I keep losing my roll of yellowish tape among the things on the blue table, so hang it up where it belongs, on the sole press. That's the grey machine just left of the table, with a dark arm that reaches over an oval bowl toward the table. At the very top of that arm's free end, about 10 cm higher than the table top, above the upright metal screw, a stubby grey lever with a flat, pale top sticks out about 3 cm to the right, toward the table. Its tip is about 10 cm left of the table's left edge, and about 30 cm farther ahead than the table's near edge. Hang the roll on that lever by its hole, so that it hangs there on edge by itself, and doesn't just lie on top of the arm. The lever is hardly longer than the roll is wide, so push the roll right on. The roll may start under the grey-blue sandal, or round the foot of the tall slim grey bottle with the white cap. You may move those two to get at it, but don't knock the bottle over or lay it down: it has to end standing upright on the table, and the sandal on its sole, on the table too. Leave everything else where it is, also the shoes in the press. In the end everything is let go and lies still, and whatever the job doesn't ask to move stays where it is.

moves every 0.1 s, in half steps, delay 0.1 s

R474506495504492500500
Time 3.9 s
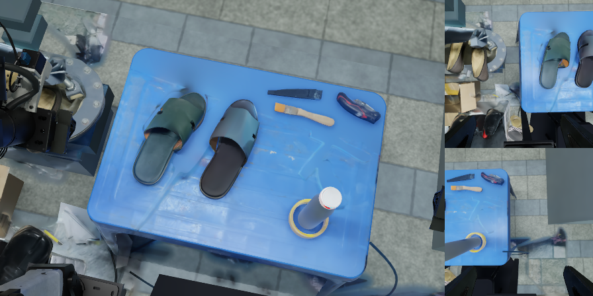C572 R598689286510588546597501477093 L425695322511590543598499478092

R450514490508482500500
R413516480518468501495
R385510473528460499495
R367510470530454501493
R365514470528452505495
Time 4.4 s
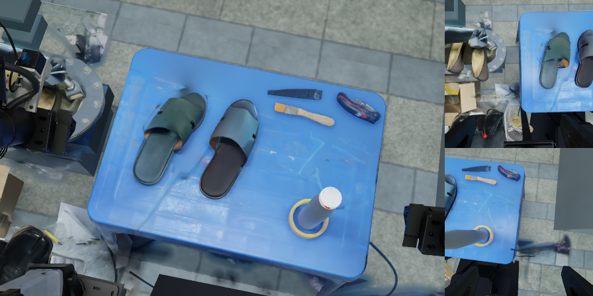C572 R585695283502585552600501494087 L425695322511590543598499478092

R369522470524456507494
R371526470524458507500
R395520473520468507500
R421514476516478505500
R460506490510492504500
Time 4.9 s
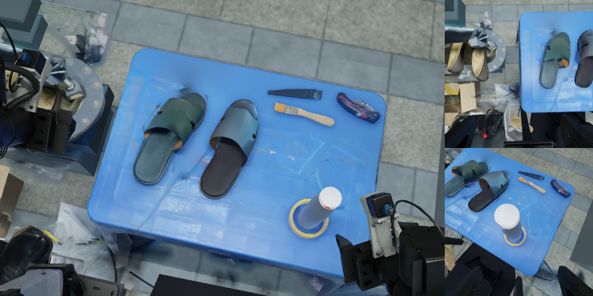C572 R557701277479576562595501531081 L425695322511590543598499478092

R486498497506502504500
R500492502506506504500
R498490502506504502500
R498490500506502502500
R498490500506502502500
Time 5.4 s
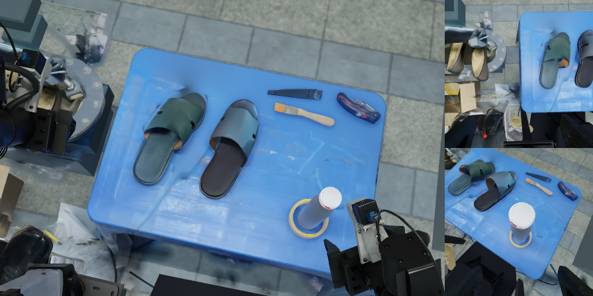C572 R554702276478575563594500533081 L425695322511590543598499478092

R500492500504502502500
R500496500
hold
hold
R493514518
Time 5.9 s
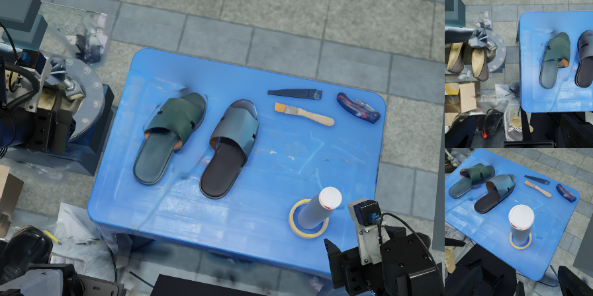C572 R554701276478573564595501532081 L425695322511590543598499478092

R488532534
R484554545
R484564549
R488552536494500498500
R491548532494500498500
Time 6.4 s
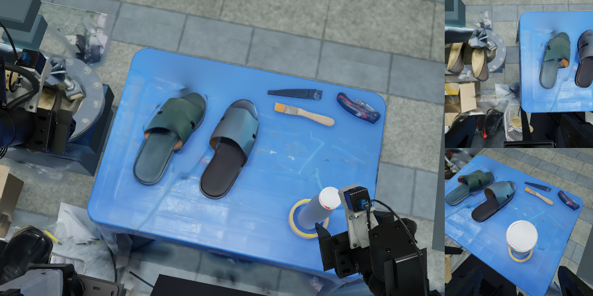C572 R551707285477571566595501532081 L425695322511590543598499478092

R493538532
R491538532
R495540524494500498500
R495532520
R497526518
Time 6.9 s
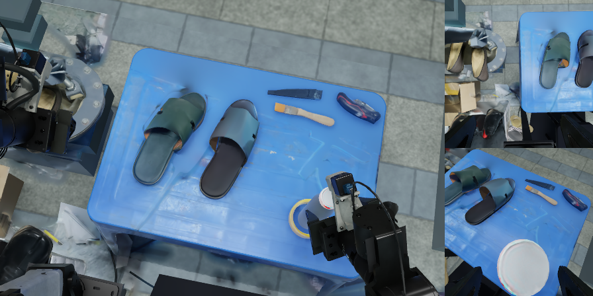C572 R549715291477572566595501532081 L425695322511590543598499478092

R497524514
R499524512
R499522512
R499522514
R499522514
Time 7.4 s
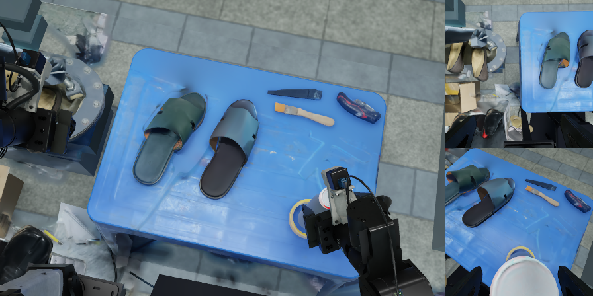C572 R548718294477572566595501532081 L425695322511590543598499478092

R500518508
R502514504
R502510502
R502510502
R502510502
R502510502
R502508502
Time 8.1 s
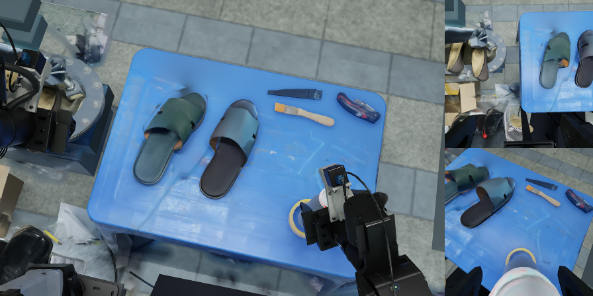C572 R547719295477572565595501532081 L425695322511590543598499478092

R502506502
R502502500
hold
hold
hold
R500500500500498500460
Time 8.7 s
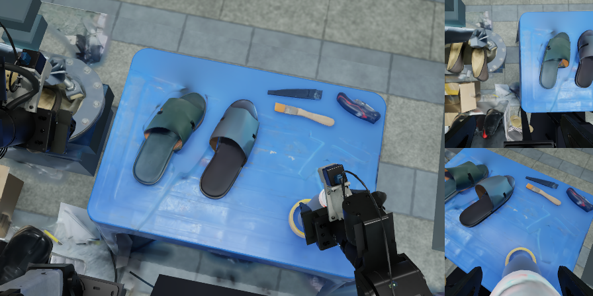C572 R547720295478573565595501532081 L425695322511590543598499478092

R500500500500500500460
R502500500500500500460
R502500500500500500460
R502500500500500500462
R500500500500500500462
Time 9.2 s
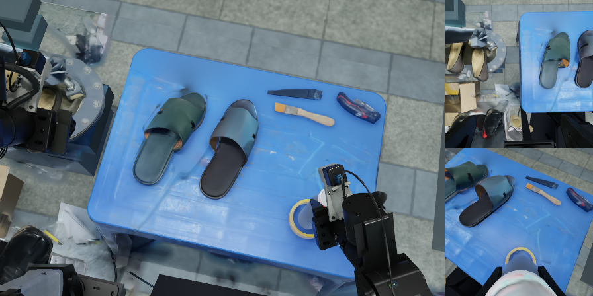C572 R548720295478573565595500532039 L425695322511590543598499478092

R500500500500500500463
R500476500
R500452500
R504422508
R505396524506502502490
R522410555510506504490
